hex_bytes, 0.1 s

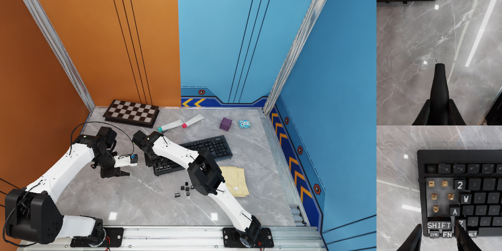R -152 833 446, -4 98 20, 97 -2 25, 44. L -307 758 355, 11 99 3, 24 1 -97, 23. Camera 885, 0 77 64, 100 0 0

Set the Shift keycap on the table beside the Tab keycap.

7FC8048107FA7F67FB870800800800800800800FFF
